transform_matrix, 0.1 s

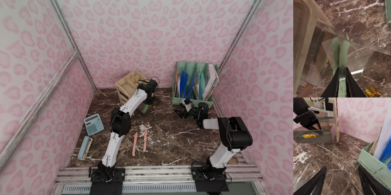R 414 -179 118, 65 71 -27, 73 -68 -2, 75. L 460 51 125, 32 -4 -95, -37 -93 -8, 16. Camera -119 63 884, 64 0 -77, -1 -100 -1
right matrix: 0.198 0.732 0.652 0.414 0.186 -0.681 0.708 -0.179 0.962 -0.019 -0.271 0.118; gripper: 0.075
left matrix: 0.872 -0.371 0.318 0.460 -0.377 -0.925 -0.045 0.051 0.311 -0.081 -0.947 0.125; gripper: 0.016

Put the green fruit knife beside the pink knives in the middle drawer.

right matrix: 0.199 0.732 0.651 0.414 0.185 -0.681 0.709 -0.179 0.962 -0.021 -0.271 0.118; gripper: 0.076
left matrix: 0.876 -0.380 0.298 0.455 -0.383 -0.923 -0.051 0.051 0.294 -0.070 -0.953 0.122; gripper: 0.014
